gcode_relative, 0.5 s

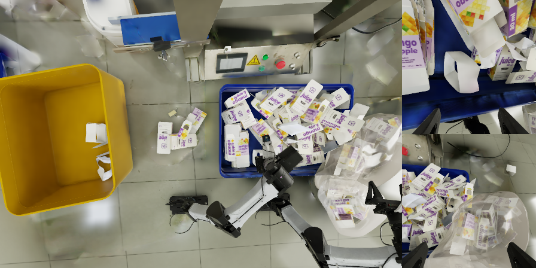R 218 -459 415, 75 -18 -64, -6 -98 20, 95. L 262 -130 193, -6 -28 -96, 18 -95 26, 69. Camera 476 221 1063, -11 -6 -99, 0 -100 6

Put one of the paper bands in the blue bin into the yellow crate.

T2 G91 G1 X-2.3 Y-3.5 Z-12.5 A0.0 B1.3 C-1.2 S70.1
